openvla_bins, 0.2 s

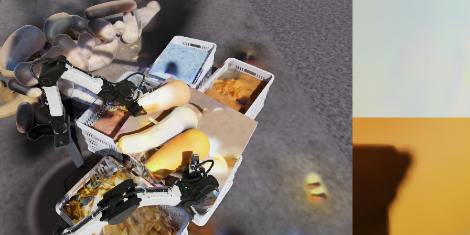R 76 211 1157, 0 -53 84, 100 -1 -1, 42. L -187 -55 1410, 58 27 77, 46 68 -58, 91. Camera 1098, 0 -64 -77

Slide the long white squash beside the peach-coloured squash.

128 128 128 128 128 128 114 123 133 123 141 124 132 135
